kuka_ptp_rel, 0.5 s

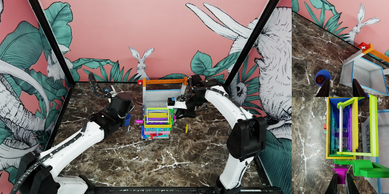R joints 16 106 96 -74 -28 -72, 330 -126 185, -4 48 -87, 100 1 -4, 13. L joints -36 75 61 -19 -34 -49, 361 152 266, 88 3 -47, 26 -86 43, 35. Camera -136 48 887, 64 -1 -76, 0 -100 1

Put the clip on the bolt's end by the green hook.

R: PTP_REL {A1 -0.25, A2 -0.75, A3 -2.63, A4 2.45, A5 -0.96, A6 -0.17}
R: GRIP(0.0)
L: GRIP(35.7)
